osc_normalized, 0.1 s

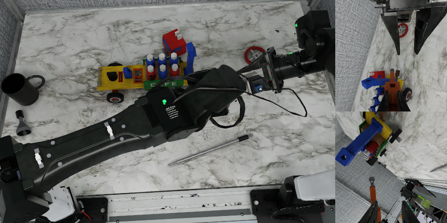R 297 -173 212, 10 81 -58, -75 -32 -57, 32. L 264 -98 261, 69 -43 -58, -72 -30 -63, 11. Camera -24 27 790, 38 -1 -93, -5 -100 -1

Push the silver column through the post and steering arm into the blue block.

[-0.032, -0.023, -0.047, -0.048, 0.047, -0.025, 0.27, 0.024, 0.070, 0.053, 0.027, 0.023, -0.017, 1.00]
